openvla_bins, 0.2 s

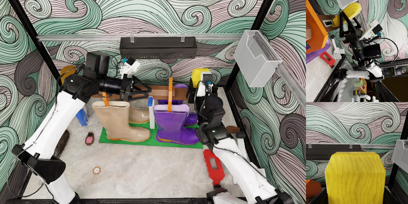R 190 -84 709, 4 -83 56, 100 1 -5, 66. L -23 -33 609, 97 19 14, 19 -27 -94, 57. Camera 888, -1 -64 -77

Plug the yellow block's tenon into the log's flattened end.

125 128 132 131 128 127 69 128 128 128 128 128 128 157
